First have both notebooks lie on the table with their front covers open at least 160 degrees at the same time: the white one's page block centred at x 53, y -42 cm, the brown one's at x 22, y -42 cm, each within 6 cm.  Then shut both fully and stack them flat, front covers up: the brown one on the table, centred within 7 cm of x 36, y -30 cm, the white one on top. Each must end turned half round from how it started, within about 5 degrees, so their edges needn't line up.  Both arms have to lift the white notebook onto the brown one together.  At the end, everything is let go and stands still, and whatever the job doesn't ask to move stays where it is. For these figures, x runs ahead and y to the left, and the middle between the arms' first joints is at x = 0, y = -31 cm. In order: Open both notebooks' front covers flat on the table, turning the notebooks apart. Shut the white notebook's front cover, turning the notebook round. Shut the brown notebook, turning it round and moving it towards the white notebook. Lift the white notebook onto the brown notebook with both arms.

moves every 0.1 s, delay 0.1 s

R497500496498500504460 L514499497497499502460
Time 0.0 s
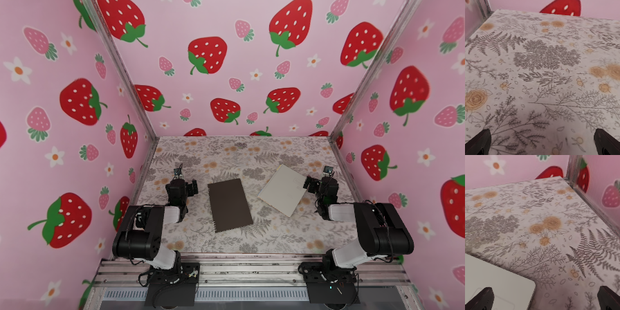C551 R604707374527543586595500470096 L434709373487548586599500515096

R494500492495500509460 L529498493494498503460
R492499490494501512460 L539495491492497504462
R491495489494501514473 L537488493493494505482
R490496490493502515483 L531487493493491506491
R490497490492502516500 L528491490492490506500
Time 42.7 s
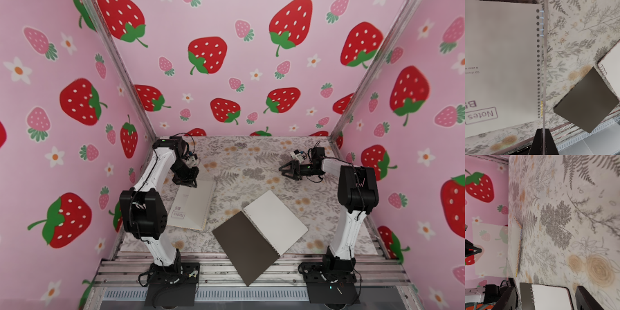C551 R556706387410539521541591508056 L455687355537593492592463487002

R484503529498500511500 L513497531499495482498
R484503527498500511500 L517496533499496482498
R484503530498500511500 L519495537500496481498
R488503520499500509500 L522497538499495480498
R493501511499500507500 L524497537499495479498
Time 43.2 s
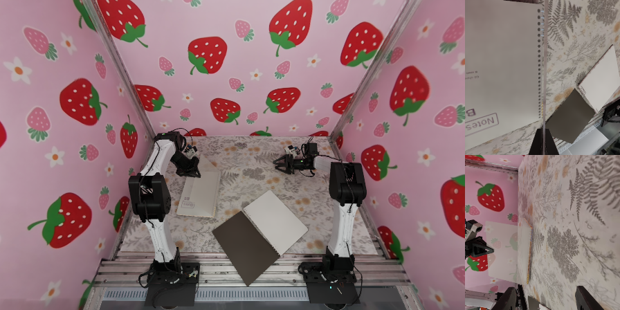C551 R550708398407531521533594506056 L458691370553585494585447493002

R498499504500499505500 L525496537499494479498
R499500502500499504500 L529497537499494478498
R499502502500499504500 L531496536499493477498
R500503501500499503500 L531495533499493478498
R500503501500499503500 L536495532500493477498
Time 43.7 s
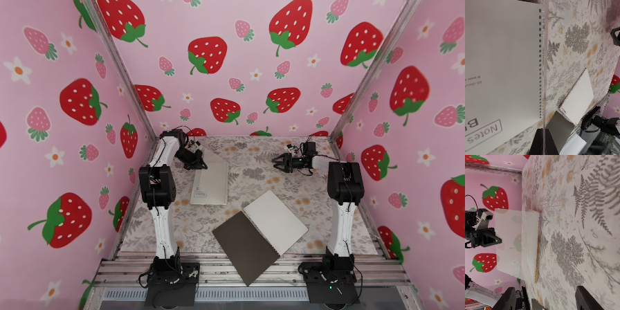C551 R550707399407529521531595505056 L465695385569573498573431500002

R500504501500499503500 L540496531500493476498
R500504501500499503500 L540494527501494477498
R500504501500499503500 L546495524501494476498
R500504501500499503500 L549496522501493475498
R500504501 L546496518500494477498
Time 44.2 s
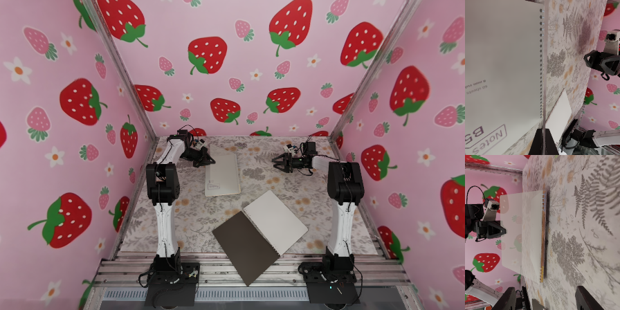C551 R550707399406529521531595505056 L476701395581558506557418506002

R500504501 L549490516503494477498
L550487514504494478498
L549485511504494479498
L538478509503496484498
L533474508504496486498
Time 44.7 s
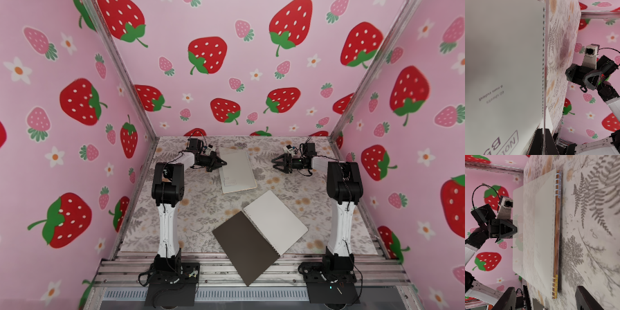C551 R550708399406527520529596505056 L491708398590540515539408510002

L529473505504497488498
L528473503506497488498
L528471502506498489498
L526470502506499491498
L522469503507499492498
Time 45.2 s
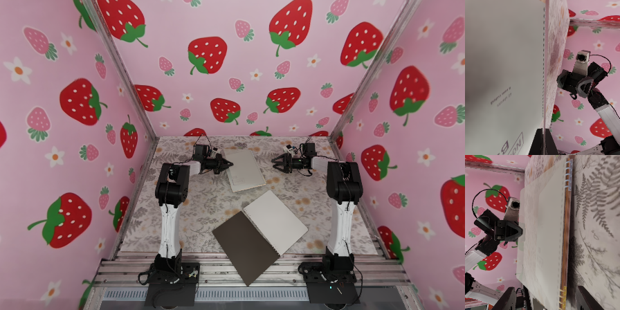C551 R549708399406527520528596506056 L498709398593532519529405514002

L519470504508499493498
L517473503508499494498
L517474502508499494498
L518475502508500494498
L515475501507501495498
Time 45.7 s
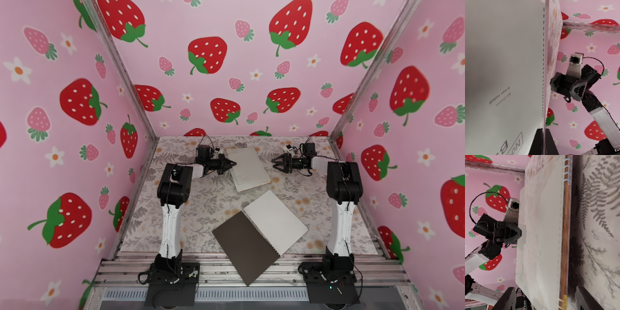C551 R549708399406527520528596506056 L502708399594527523524404513002

L513476502507501496498
L510478501506501497498
L509479501506501497498
L509480501506501498498
L508480501506501498498
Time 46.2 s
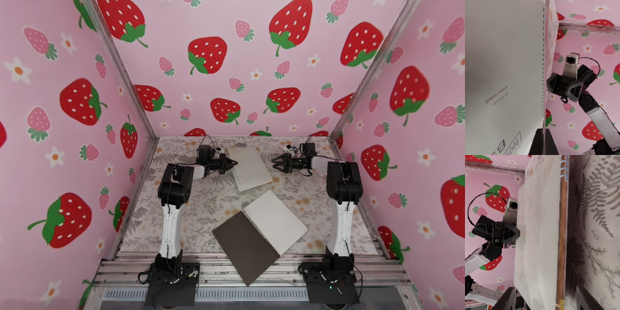C551 R549708399406527520528596506056 L502707399594526523523404513002

L508481501506502498498
L508481500506502498498
L508481500506502498498
L508480500506502498498
L508481500506502498498
L508481501506502498498
L508480501506501498498
L508481500506502498498
L508481501506502498498
L508480500506502498498
L508480500506502498498
L508481501506502498498
L508481501506501498498
L508481500506502498498
L508480501506502498498
L508481501506502498498
L508480500506502498498
L508481500506502498498
L508481501506501498498
R495505498499500502500 L508481500506502498498
R489510496499499504500 L508481500506502498498
R485515494498499505500 L508481500506502498498
R480517492498498506500 L508481500506502498498
R476513492499498505500 L508480501506501498498
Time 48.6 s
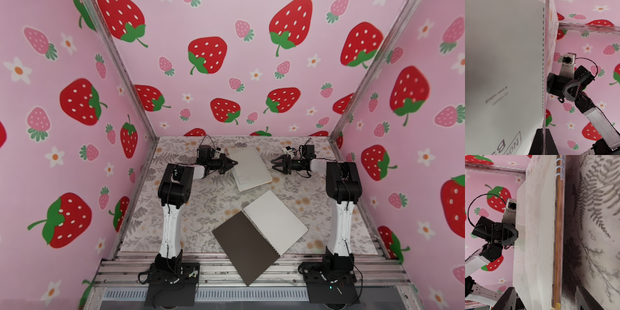C551 R547712398405524520525597503056 L503707399594526523523404513002

R474507493501498504500 L508481501506501498498
R474503495502499502500 L507482501505501498498
R475502495 L504483501504501498498
R482502497 L503484501504501498498
R485501498502501497500 L503484501504501498498
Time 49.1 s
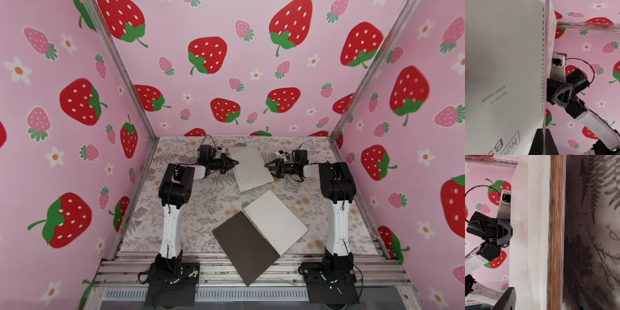C551 R538714395403520516521598503056 L504706399594525523523403511002

R487499500503502495500 L503484501504501498498
R487499499503502493500 L503484501504501499498
R488491498505502488500 L503485501504501499498
R489483498507502482500 L503485501504501499498
R493478500508502485500 L503485501504501499498
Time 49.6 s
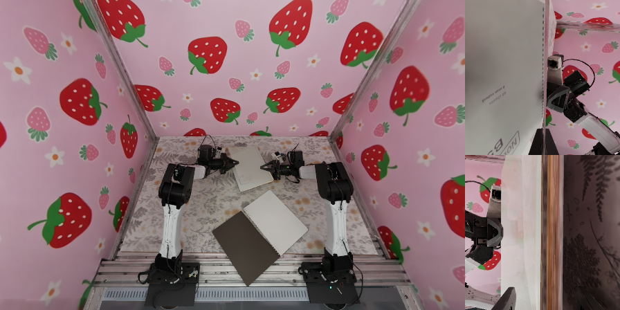C551 R534718393406529516529596501056 L504706399594525523523403511002

R496475504509501490500 L503485501504501499498
R499480505508501494500 L503485501504501499498
R500488504505501496500 L503485501504501499498
R500488503505501497500 L503485501504501499498
R499486504505501497500 L503485501504501499498
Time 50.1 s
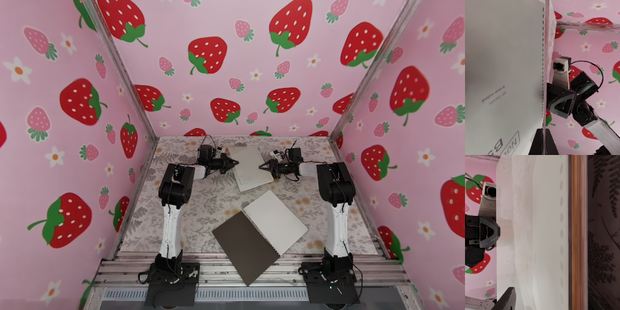C551 R533715393408535517536593504056 L504705399594524523523403511002

R499485505506501498500 L503486501503501499498
R499485505506501498500 L502489501503500499498
R499484505506501498500 L501493501
R499484505506501498500 L501495501
R498484505506501498500 L501495501
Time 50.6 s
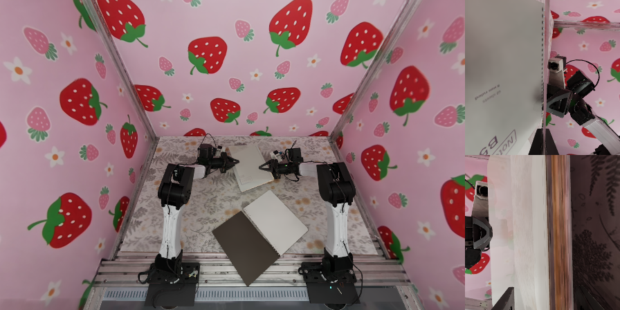C551 R533715393408535517536593504056 L504704399594524523522403509002

R499484505506501498500 L501495501
R499484505506501498500 L501495501
R498484505506501498500 L501495501
R498484505506501498500 L501495501
R499484505506501498500 L501495501
R499485505506501498500 L501495501
R499485505506501498500 L501496501
R499485504506501498500 L501496501
R499485504506501498500 L501496501
R499486504506501498500 L501496501
R498485504506501498500 L501496501
R499486504506501498500 L501496501
R499486504506501498500 L501496501
R498486504506501498500 L501497500
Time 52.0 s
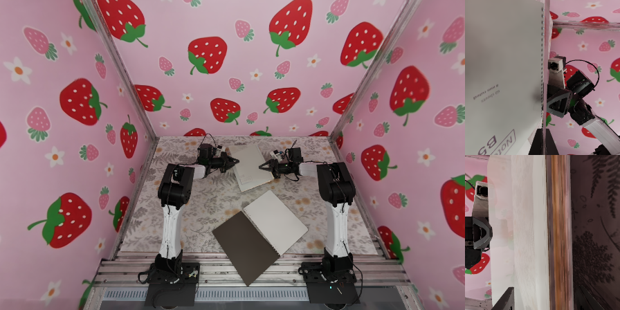C551 R533714393408535517536593504056 L504703399594524524522403509002

R501483504506501496500 L500497500
R504481504506501494500 L500497500
R505480503506502493500 L501498500
R506481503506502493500
R505484502505502494500 L500502500
